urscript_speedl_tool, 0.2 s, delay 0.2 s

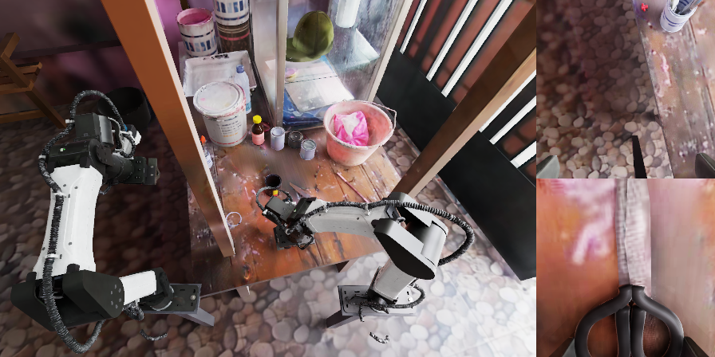R 69 812 302, -3 99 14, 98 0 18, 68. L -359 585 408, -2 88 47, 100 2 0, 93. Camera 826, -1 83 56, 100 1 0

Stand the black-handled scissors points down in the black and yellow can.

speedl(in_tool([0.059, -0.041, -0.090, 0.49, 0.19, 0.35]), a=5) # right
rq_move(87) # right
speedl(in_tool([0.000, 0.000, 0.000, 0.00, 0.00, 0.00]), a=5) # left
rq_move(0) # left
